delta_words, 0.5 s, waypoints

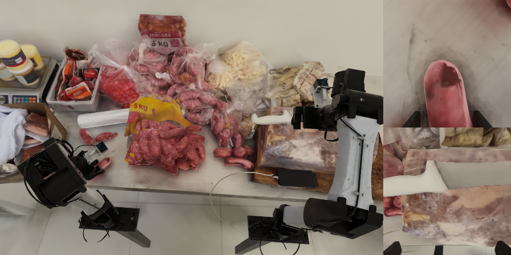R 373 609 411, 3 90 43, 100 0 -7, 94. L -391 895 382, 31 90 30, 64 4 -77, 53. Camera 914, 0 84 54, 100 0 0

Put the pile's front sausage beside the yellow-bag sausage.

R right 0 tipaway 0 open 1 L right 17 up 19 near 14 tipnear 4 tipright 5 close 1
